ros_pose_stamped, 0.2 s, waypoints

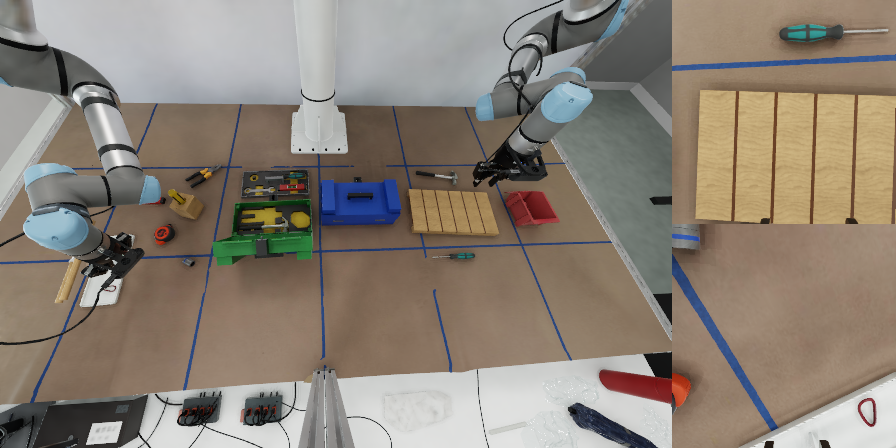R 629 -633 90, -6 -36 -93, 91 -41 10, 34. L 443 555 203, 2 3 -100, -4 -100 -3, 52. Camera 856 -3 807, -42 7 -91, 6 100 5
right_pose: {position: {x: 0.6294, y: -0.6329, z: 0.0902}, orientation: {x: 0.831, y: 0.524, z: -0.122, w: 0.139}}
right_gripper: {position: 0.0341}
left_pose: {position: {x: 0.4429, y: 0.5547, z: 0.2033}, orientation: {x: -1.000, y: 0.021, z: -0.011, w: 0.015}}
left_gripper: {position: 0.0518}

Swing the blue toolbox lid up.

right_pose: {position: {x: 0.5319, y: -0.5994, z: 0.1021}, orientation: {x: 0.927, y: 0.368, z: -0.040, w: 0.055}}
right_gripper: {position: 0.0337}
left_pose: {position: {x: 0.4124, y: 0.4481, z: 0.1893}, orientation: {x: -1.000, y: 0.018, z: -0.006, w: 0.012}}
left_gripper: {position: 0.0523}
